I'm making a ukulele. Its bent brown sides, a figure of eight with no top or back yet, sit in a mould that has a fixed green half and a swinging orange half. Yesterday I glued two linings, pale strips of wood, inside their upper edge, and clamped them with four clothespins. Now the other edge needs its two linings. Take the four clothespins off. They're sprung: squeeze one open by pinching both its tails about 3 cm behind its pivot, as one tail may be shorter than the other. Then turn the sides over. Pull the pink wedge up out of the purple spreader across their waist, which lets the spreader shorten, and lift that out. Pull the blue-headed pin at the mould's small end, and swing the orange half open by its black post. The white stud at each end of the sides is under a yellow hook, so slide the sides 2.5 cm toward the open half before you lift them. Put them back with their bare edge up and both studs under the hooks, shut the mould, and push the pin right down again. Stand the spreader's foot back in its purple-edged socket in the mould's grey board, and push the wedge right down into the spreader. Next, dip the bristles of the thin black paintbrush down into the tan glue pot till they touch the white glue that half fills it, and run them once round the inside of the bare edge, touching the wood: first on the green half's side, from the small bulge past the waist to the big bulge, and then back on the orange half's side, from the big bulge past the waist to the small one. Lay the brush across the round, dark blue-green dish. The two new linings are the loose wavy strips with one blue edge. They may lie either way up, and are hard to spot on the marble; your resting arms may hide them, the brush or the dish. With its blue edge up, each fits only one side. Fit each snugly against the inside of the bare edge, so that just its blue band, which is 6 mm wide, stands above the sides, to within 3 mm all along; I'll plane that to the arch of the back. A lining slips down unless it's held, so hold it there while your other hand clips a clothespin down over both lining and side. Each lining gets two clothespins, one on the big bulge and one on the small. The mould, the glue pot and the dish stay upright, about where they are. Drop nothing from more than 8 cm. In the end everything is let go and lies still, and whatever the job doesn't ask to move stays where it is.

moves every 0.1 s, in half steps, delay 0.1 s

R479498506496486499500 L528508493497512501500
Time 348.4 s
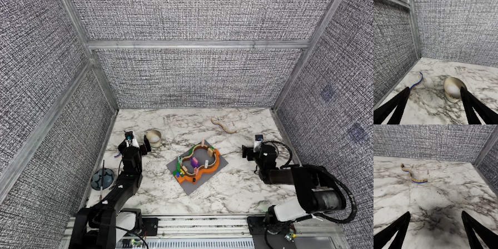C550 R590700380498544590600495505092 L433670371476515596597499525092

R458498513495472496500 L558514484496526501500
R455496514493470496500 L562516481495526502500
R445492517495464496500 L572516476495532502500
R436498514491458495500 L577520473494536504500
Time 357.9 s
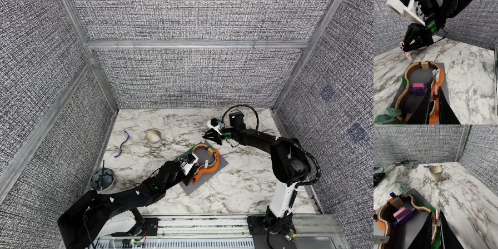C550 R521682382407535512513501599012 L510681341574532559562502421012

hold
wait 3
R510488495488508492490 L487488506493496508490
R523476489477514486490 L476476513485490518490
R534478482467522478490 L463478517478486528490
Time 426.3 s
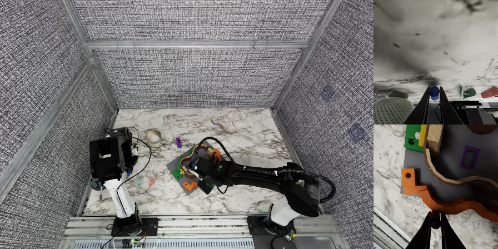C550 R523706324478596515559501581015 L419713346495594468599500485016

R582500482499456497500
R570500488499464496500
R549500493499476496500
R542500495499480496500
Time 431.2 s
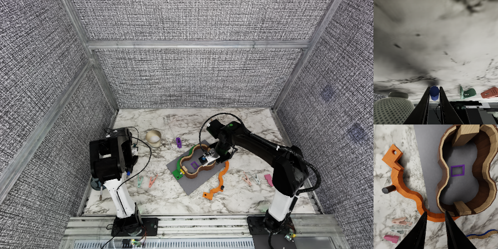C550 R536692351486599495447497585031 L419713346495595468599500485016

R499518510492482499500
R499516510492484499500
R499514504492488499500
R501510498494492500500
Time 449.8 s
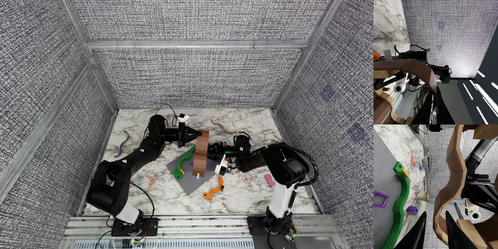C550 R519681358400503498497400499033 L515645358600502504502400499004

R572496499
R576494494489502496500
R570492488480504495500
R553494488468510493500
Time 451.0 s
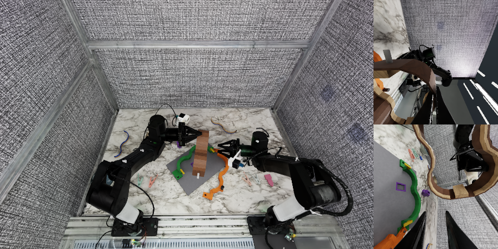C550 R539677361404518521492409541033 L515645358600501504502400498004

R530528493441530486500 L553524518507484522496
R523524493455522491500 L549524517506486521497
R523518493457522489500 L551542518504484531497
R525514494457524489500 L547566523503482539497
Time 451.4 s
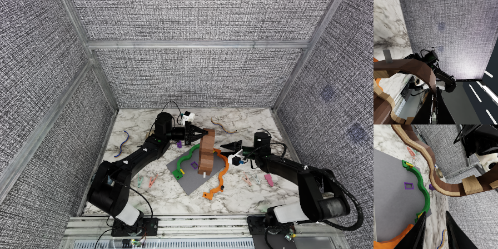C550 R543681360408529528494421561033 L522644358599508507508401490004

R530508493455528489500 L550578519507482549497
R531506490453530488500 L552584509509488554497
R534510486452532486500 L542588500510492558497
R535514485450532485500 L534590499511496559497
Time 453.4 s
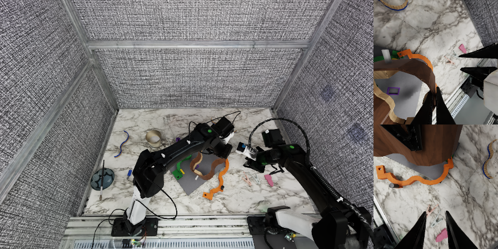C550 R573683342467591525549494587033 L544675350544589513572474435004

R556494422462534470500 L467564467508532558497
R554492423464530471500 L464562469506532555497
R540492438472522476500 L462554474503524546497
R524494455480514485500 L458556479500518538497
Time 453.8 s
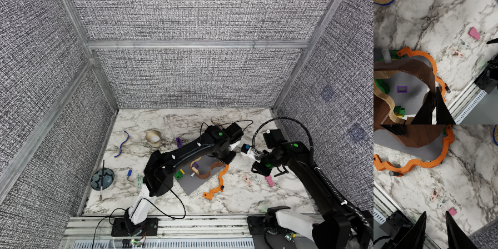C550 R580681334483597515562498579033 L545681347529595513564491423004

R511498468488506492500 L461556484500512532497
R506496477491502497500 L468556487498510529497
R501496484494500498500 L469556485497508527497
R499496485 L472558484496506524497
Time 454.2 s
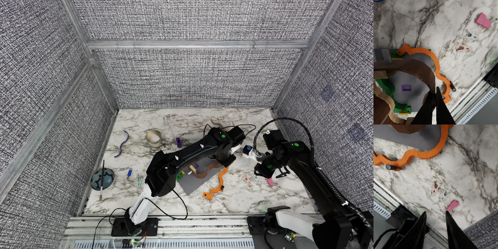C550 R582682332487598512564499576033 L544683346523596514560497420004

R498494487 L471556486495504521497
R498494489 L474552489495502520497
R498496493 L478550490495500515497
R498498495 L478552490495500515497
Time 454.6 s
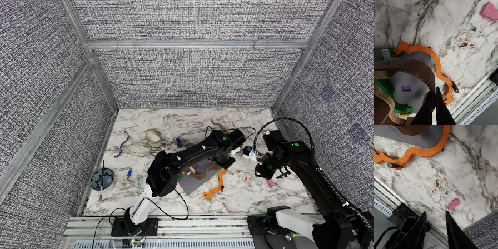C550 R582681331488599511564500577033 L543687346522597514559499419004

L477552488494500517497
L476542490495500515497
L478536490495500515497
L477536488495500515497
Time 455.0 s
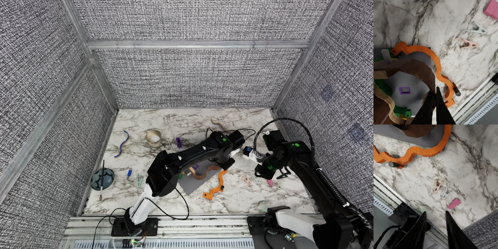C550 R582681330488599510564500577033 L543689346521597514559499419004

L475534487495500515497
L475534487495500515497
L473532486494500517497
L479524488495500513497
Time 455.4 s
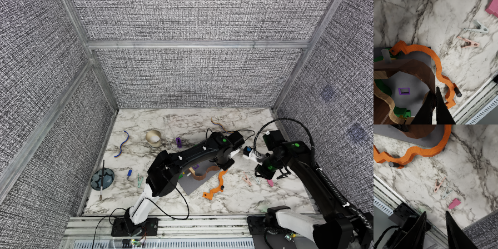C550 R582681330488599510564500577033 L542691346520597513559499419004

L482518490496500511497
L486514493497500508497
L491508495498500506497
L494504498
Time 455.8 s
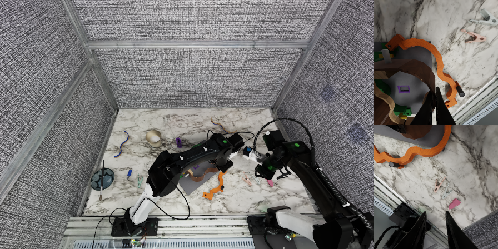C550 R582681330488599510564500577033 L540693344515598512559501419004

hold
hold
L504496501
L504496501
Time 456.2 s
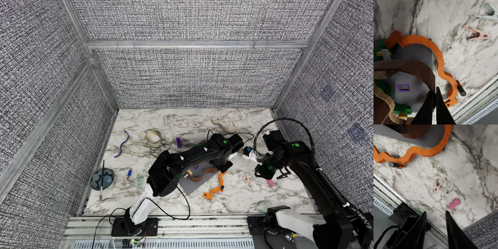C550 R582681330488599510564500577033 L540693344514598512559501419004

L504496501
L504496501
L504496501
L504496501
L503496503
L505498504499500497497
L505500504497502497497
L506502502
hold
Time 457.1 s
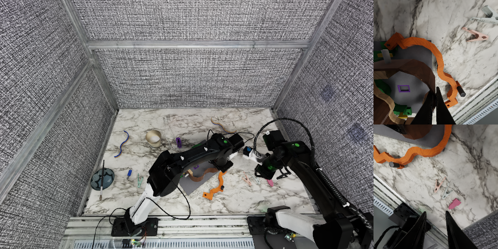C550 R582681330487599510564500577033 L541693345515598512558501419004

hold
hold
hold
hold
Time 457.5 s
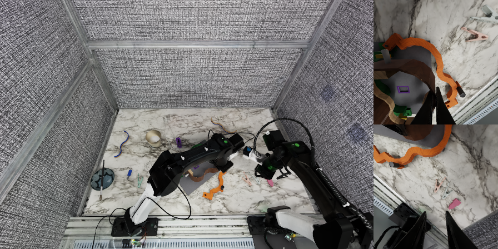C550 R582681330487599510564500577033 L541693344515598511558500418004

hold
hold
hold
hold
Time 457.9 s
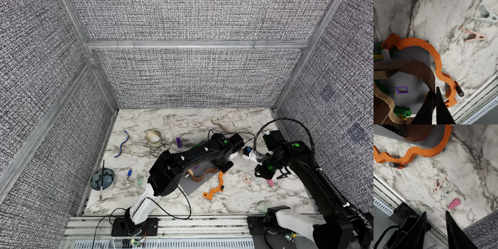C550 R582681330487599510564500577033 L541693344516598510557499418004

hold
L497504501
L497510501498500499497
L498514499
L498520499496502499497
L496530501
L495540502
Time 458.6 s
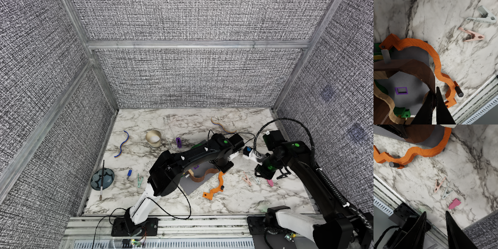C550 R582681330487599510564500577033 L541694344516598509556498417004

L494542504
L496538507
L497534508
L497534508
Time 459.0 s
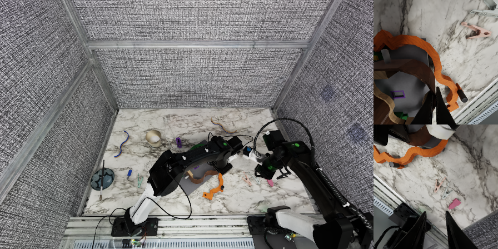C550 R582681330487599510564500577033 L541699343516598508556498417004

L498530506
L496534505
L492540504
L492544504
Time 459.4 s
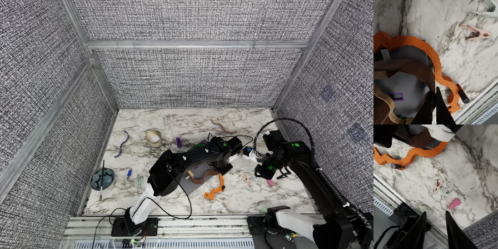C550 R582681330487599510564500577033 L542699343518598508556497417004

L492542504
L492542504
L492542504
L492544504
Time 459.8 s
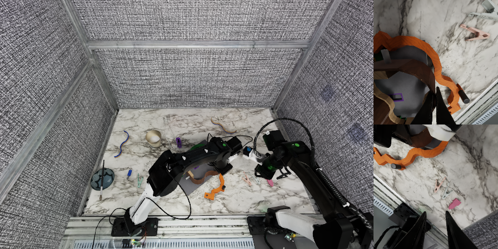C550 R582681330487599510564500577033 L542699343519598508556497417004

L492542504
L492542504
L492542504
L492542504
L492542504
L492542504
L492542504
L492542504
L492542504
L500500500500500500497
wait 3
L500490500
L500476500
L500466500
L498460499
L497460501
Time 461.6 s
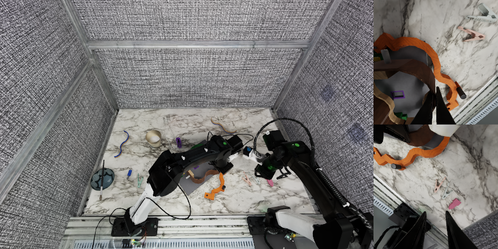C550 R582681330487599510564500577033 L542695343519598508556496417004

L497460501
L494474498
L491490497
L491506497
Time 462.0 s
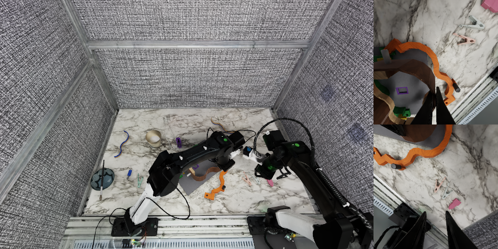C550 R582681330487599510564500577033 L543690344520598509556496417004

L492512497
L496516499
L496522501
L496520501
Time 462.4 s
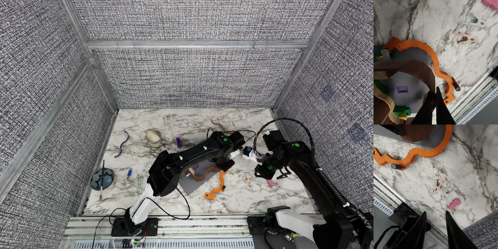C550 R582681330487599510564500577033 L542690343519598508556496417004

L496518501
L497512501
L497512501
L497510501
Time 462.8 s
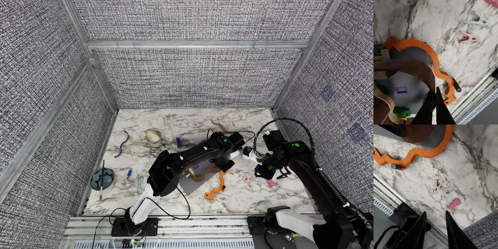C550 R582681330487599510564500577033 L542691343519598508556496417004

L496510501
L496508501
L497504501
hold
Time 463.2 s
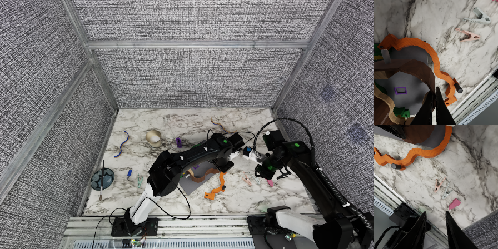C550 R582681330487599510564500577033 L542693343518598508556496417004

L501496503
L499496502
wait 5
L499500504501496503497
L495504509501492504497
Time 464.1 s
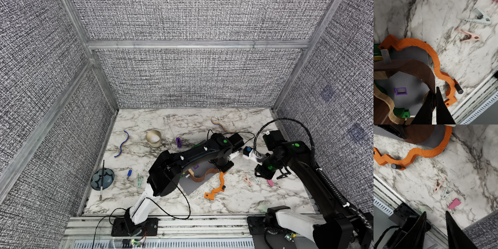C550 R582681330487599510564500577033 L542693343518598509556497417004

L496504507501492504497
L498504506499492504497
L499502504499494502497
L501502504
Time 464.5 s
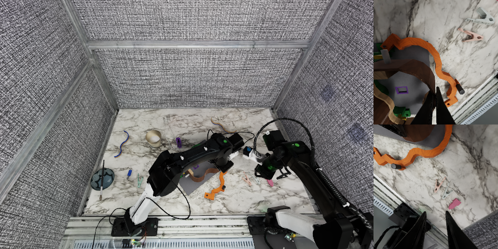C550 R582681330487599510564500577033 L541693344517598510557498418004

L501504504
L501504503
L501504503
hold
hold
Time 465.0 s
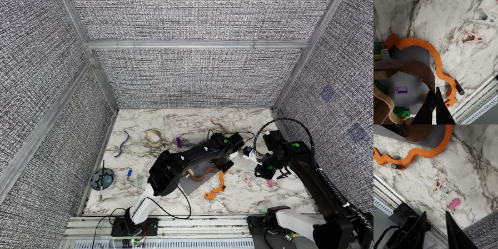C550 R582681330487599510564500577033 L542693344517598510559498419004

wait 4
L496506501
L492510499499504502497
L492510499
L490516499
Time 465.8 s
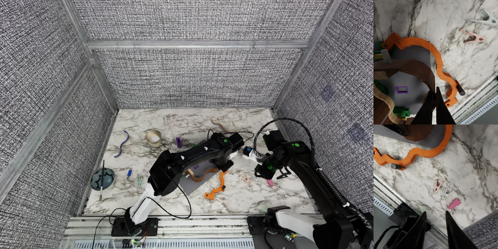C550 R582681330487599510564500577033 L541693345516598510559498420004

L491522497
L491520495
L495516496
L500512500
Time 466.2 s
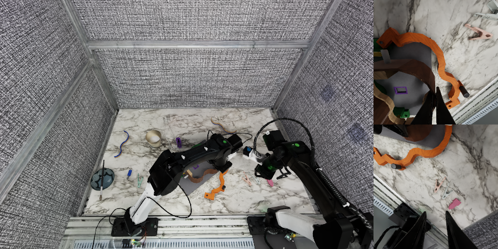C550 R582681330487599510564500577033 L540696344514599508559498420004

L500510500501506496497
L503508499501506496497
L501506498501506496497
L503504499501506496497
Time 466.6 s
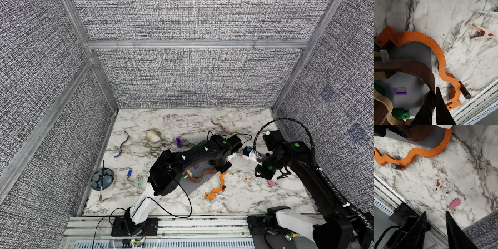C550 R582681330487599510564500577033 L539697344514599508559498420004

L503504499501506496497
L503504499501506496497
L503502499501504496497
hold
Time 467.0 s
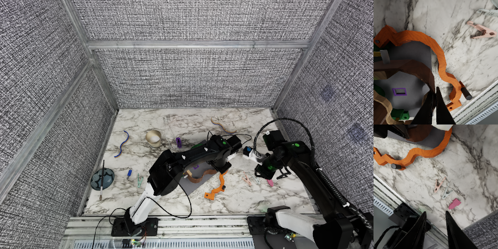C550 R582681330487599510564500577033 L539698344514599508559499419004

L504496501
L504494501
L504494501
L503496503
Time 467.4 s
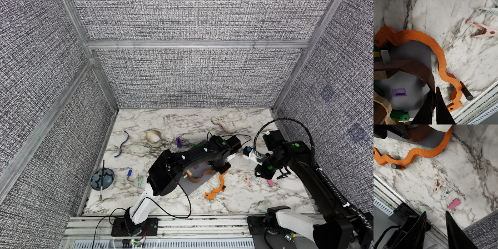C550 R582681330487599510564500577033 L539698344514599508558499418004

L503496503
L503496503
L505496504
L507498504
L509498505
L513500506
L513502506
L514504507
L516506508
L516508508
L518514508
L518518508
L518522508
L518526508
L518528508
L518530508502500494497
L518532508501500492497
L516532508501500492497
L514524507501500490496
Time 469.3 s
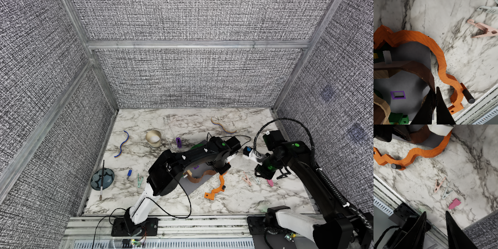C550 R582681330487599510564500577033 L540701344516598509557498418005

L513518506499502489496
L513516506499502489496
L511516506499502489496
L511518506499500491496
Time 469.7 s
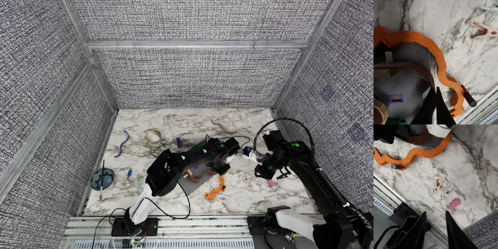C550 R582681330487599510564500577033 L540702344519598509557497418005

L511516506498500493496
L511516506
L511516506
L511516506
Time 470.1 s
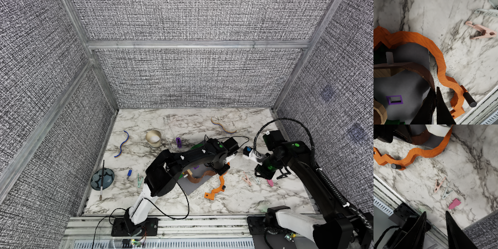C550 R582681330487599510564500577033 L540702344520597509557496418005

L509516505
L509514503
L509514503
L509512503
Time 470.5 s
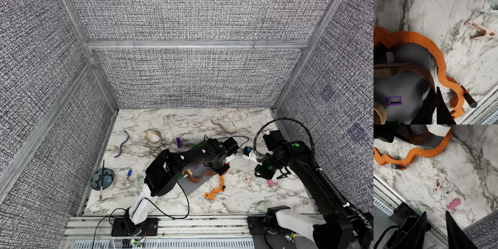C550 R582681330487599510564500577033 L540702344521597509557495418005

L509512505
L509512505
L509512503
L509512503
L509512503
L509512503
L509512503
L509510503
L509510503
L509508503
L509508503
